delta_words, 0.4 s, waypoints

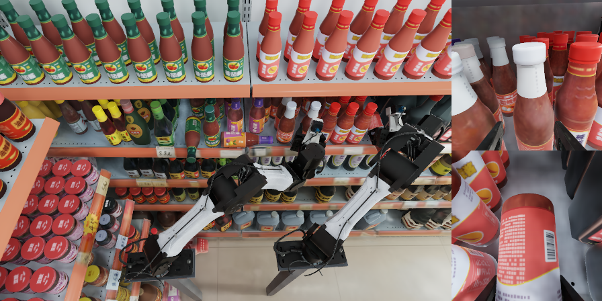R 557 827 613, -11 65 75, 99 11 5, 57. L 277 753 584, 22 4 97, 97 7 -23, 54. Camera 881, -2 84 55, 100 2 0

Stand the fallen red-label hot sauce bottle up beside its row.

R right 3 up 20 away 2 tipaway 3 tipright 1 close 41 L up 41 near 1 tipaway 4 ccw 1 tipright 6
